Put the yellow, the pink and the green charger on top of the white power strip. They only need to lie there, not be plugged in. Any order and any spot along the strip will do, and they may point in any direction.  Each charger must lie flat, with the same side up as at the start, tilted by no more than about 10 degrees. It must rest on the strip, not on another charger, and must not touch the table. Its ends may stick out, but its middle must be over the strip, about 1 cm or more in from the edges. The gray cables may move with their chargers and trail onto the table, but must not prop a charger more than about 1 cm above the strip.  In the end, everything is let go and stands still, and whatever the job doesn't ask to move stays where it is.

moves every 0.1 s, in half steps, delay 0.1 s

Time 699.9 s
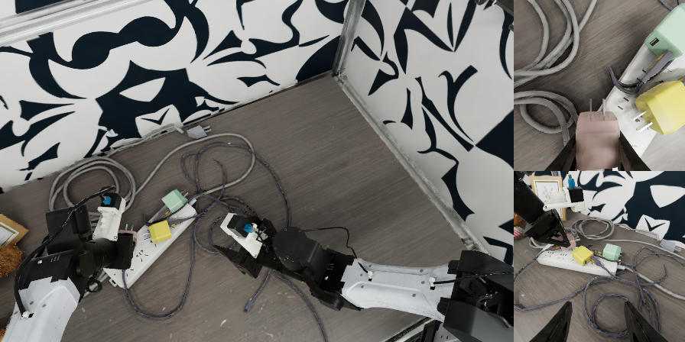C562 R480668299415533541544501590056 L425684301504589546600500492038

L499496502
L499496502
L499496502
L499496502
L499496502
L499496502
L499500502
L498502499
L498504499
L498508499
L500512497
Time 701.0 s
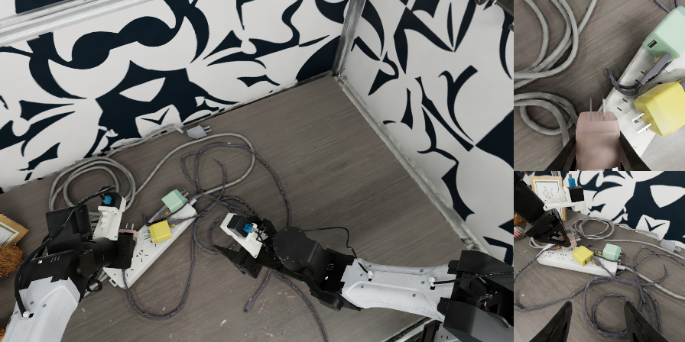C562 R480668299415533541544501590056 L425683301504588547600500491038

L499516494
L499518494
L501518493
L499514494
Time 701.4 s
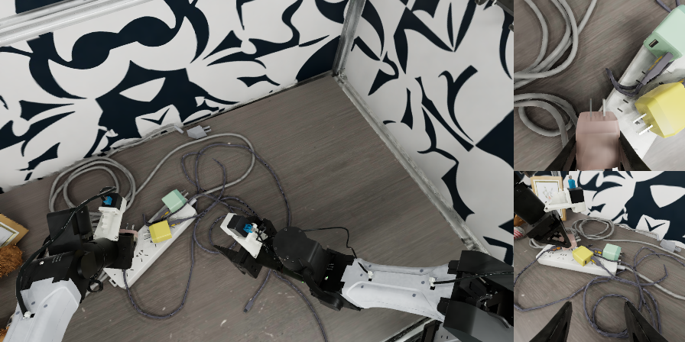C562 R480668299415533541544501590056 L425684302504588547600500491038

L499514494
L499510494
L499512494
L499512494
L499512494
L499512494
L499512494
L499512494
L499512494
L499512494
L499510494
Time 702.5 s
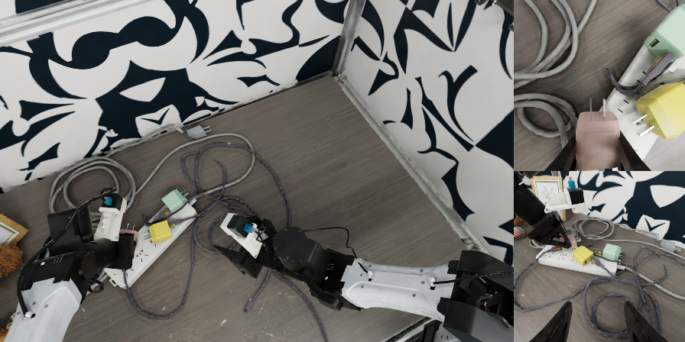C562 R480668299415533541544501590056 L425685302504588547600500491038

L499510494
L500506497
L501506496
L501506496
L498506496
L499506494
L501506496
L501506496
L499506494
L499506494
L499506494
L499506494
L499506494
L500500500500500500490
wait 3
L500500500500500500514
L500498500500500500512
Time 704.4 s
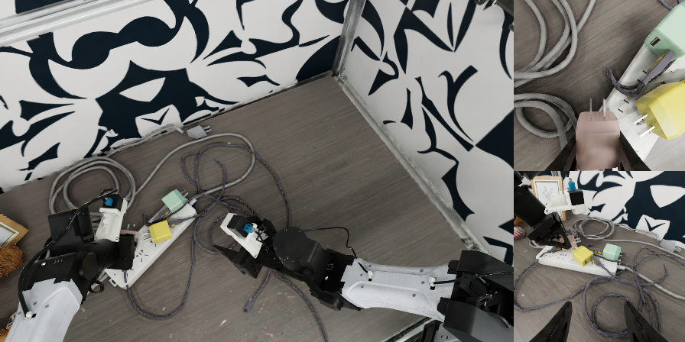C562 R480668299415533541544501590056 L425685301504588547600500491038

L500498500500500500511
hold
hold
hold
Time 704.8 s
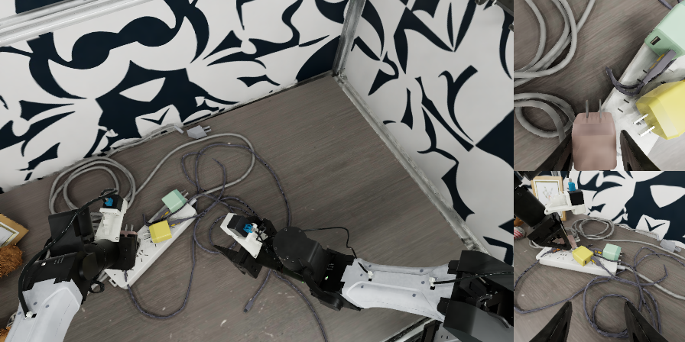C562 R480668299415533541544501590056 L425685301505588547600500491049

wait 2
L497496500500500500508
L496496502500500500508
L496494502500500500505
L496494502
L496494502
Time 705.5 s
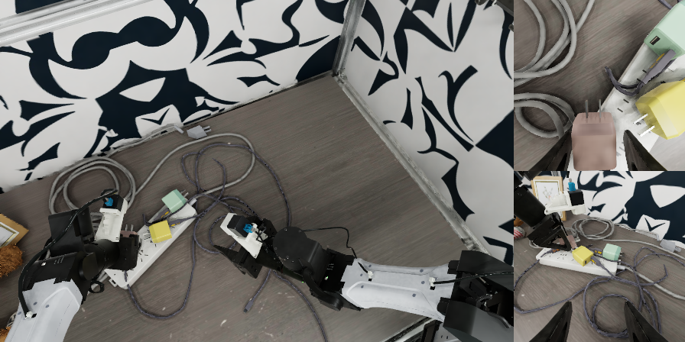C562 R480668299415533541544501590056 L425685301505588547600500491056

L498494503
L498494503
L496494505
L498494503
L496494505
L498494503
L496494505
L496494505
L496494505
L496494505
L496494505
L496494505
L498494503
L497496500
hold
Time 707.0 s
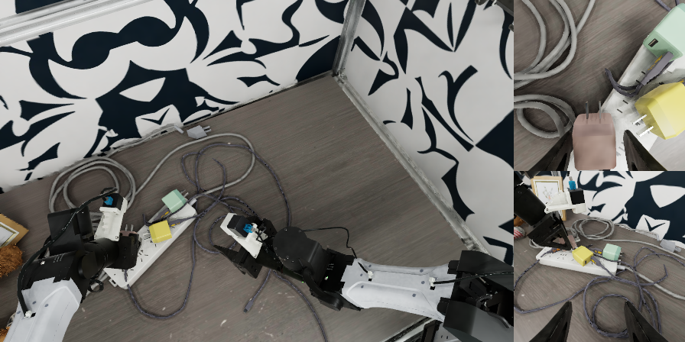C562 R480668299415533541544501590056 L425685302505588547600500490057

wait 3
L497490500
L496480502
L497454500
L497430500
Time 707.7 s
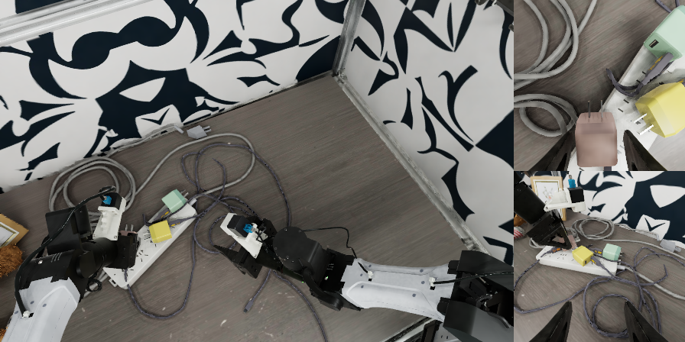C562 R480668299415533541544501590056 L424683302505588547600500491057

L499422489506504499500
L497422478511510496500
L498436463519518492500
L499444459529526489500
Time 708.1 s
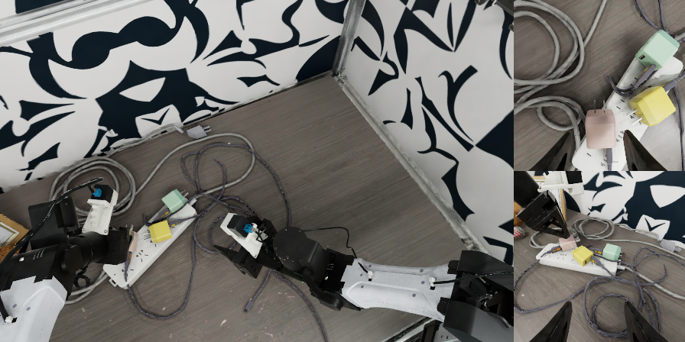C562 R480668299415533541544501590056 L422673301508586550599498488057

L503458457535534487500
L506460464543538488500
L508456471547540489500
L511450473550542488500
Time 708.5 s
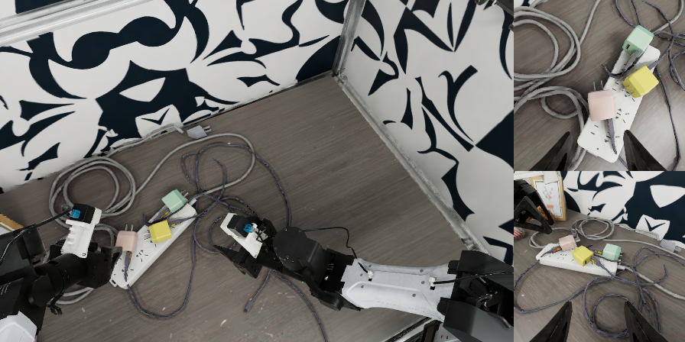C562 R480668299415533541544501590056 L420671293520579558597493477057

L514452488541532494500
L516452490541532494500
L518456486538530494500
L519460479533530493500
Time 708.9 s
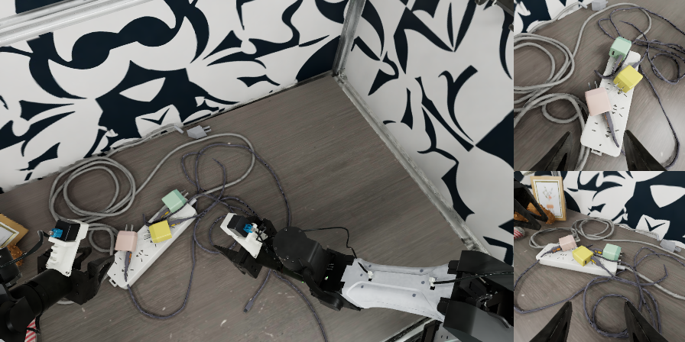C562 R480668299415533541544501590056 L420668290534566567592492461057

L512466484527522495500
L515466487525520497500
L518470484524518496500
L514472478524518496500
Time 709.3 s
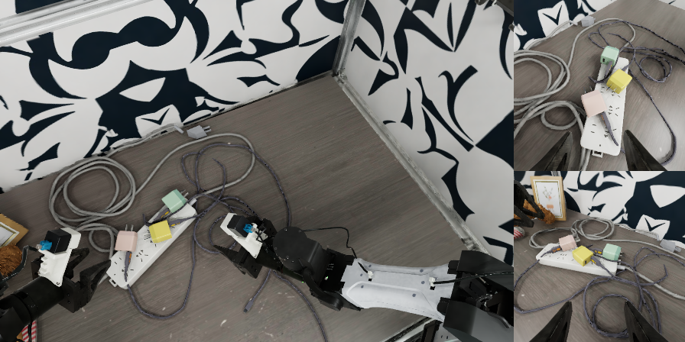C562 R480668299415533541544501590056 L420666288540559570589494454057

L512470479524518496500
L512468479524520496500
L515470484520516498500
L517476488515512497500
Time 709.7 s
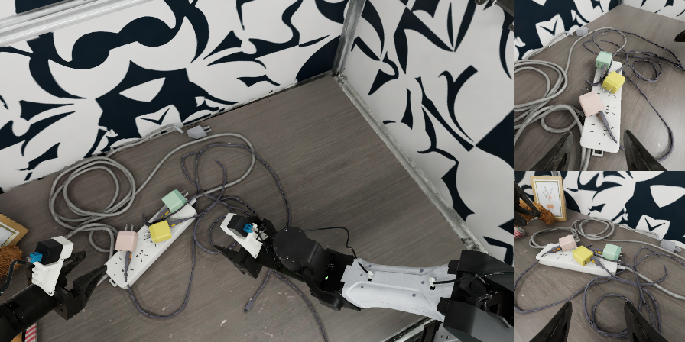C562 R480668299415533541544501590056 L419664286546553572586496449057

L519482492510508497500
L517486491507506498500
L515486491506504499500
L515488491506504499500
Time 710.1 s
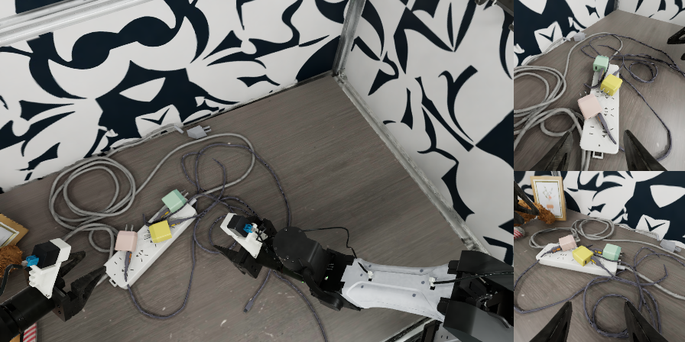C562 R480668299415533541544501590056 L419663285548550572584496446057

L515488491506504499500
L513488493506504499500
L513486493506504499500
L513486493506504499500
L513486493506504499500
L513486493506504499500
L513486493506504499500
L511488493
L508490496
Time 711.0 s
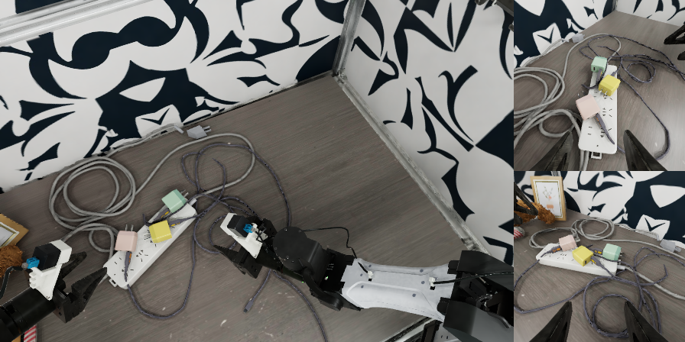C562 R480668299415533541544501590056 L420662285549549572583497445057

L506494499
hold
hold
hold
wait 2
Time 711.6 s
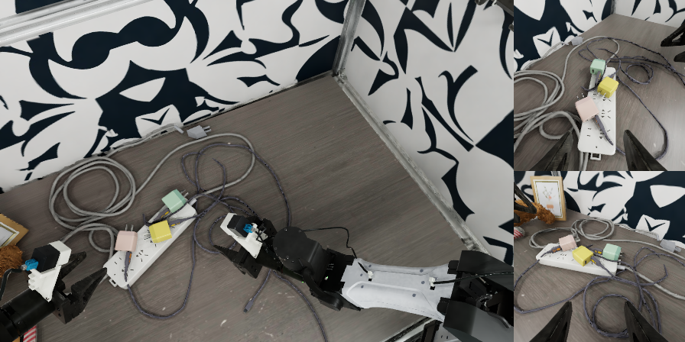C562 R480668299415533541544501590056 L421662284549548572583498445057

hold
hold
hold
hold
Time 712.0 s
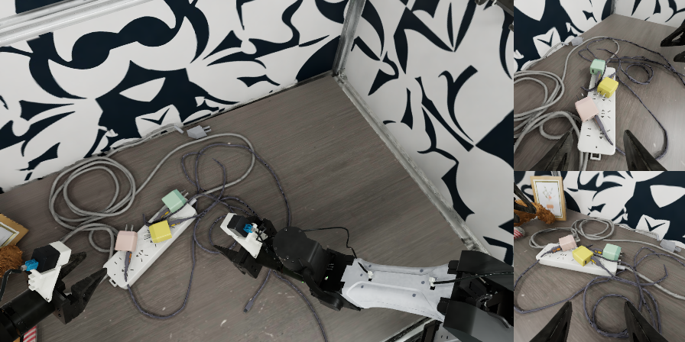C562 R480668299415533541544501590056 L421662284549548572583498445057

hold
hold
hold
hold
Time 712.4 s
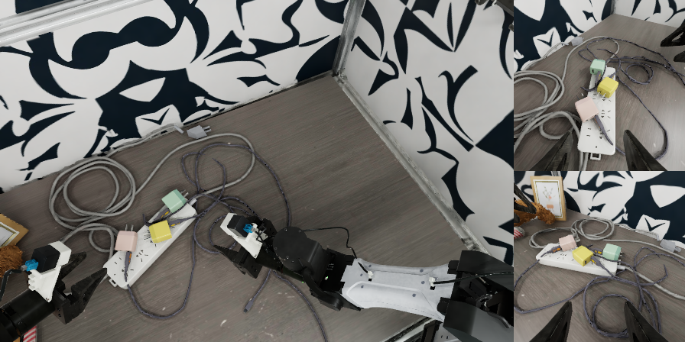C562 R480668299415533541544501590056 L421662284549548572583498445057

hold
hold
hold
hold
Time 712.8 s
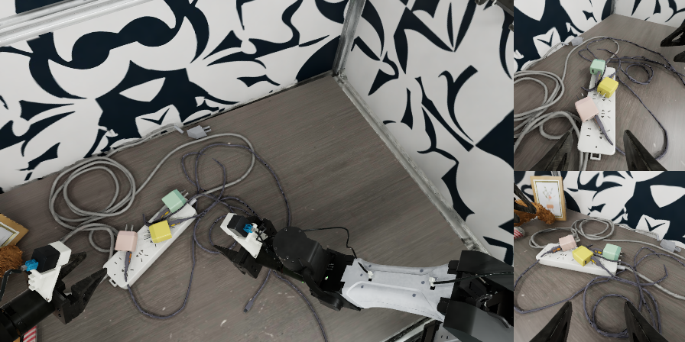C562 R480668299415533541544501590056 L421662284549548572583498445057

done
